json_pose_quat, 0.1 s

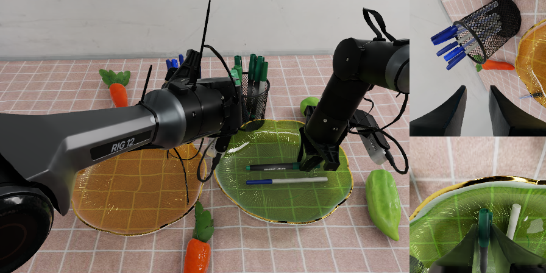R 430 -157 22, -1 19 -98, -100 -2 1, 14. L 486 92 150, 79 35 -51, -61 34 -71, 26. Camera 6 26 517, 71 1 -70, -1 -100 -3
{"right": {"position": [0.430, -0.157, 0.022], "rotation": [0.064, -0.709, 0.699, 0.072], "gripper": 0.014}, "left": {"position": [0.486, 0.092, 0.150], "rotation": [0.476, -0.557, 0.666, -0.136], "gripper": 0.026}}

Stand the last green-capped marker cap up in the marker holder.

{"right": {"position": [0.431, -0.156, 0.037], "rotation": [0.071, -0.712, 0.695, 0.065], "gripper": 0.000}, "left": {"position": [0.484, 0.113, 0.148], "rotation": [0.404, -0.707, 0.550, -0.188]}}
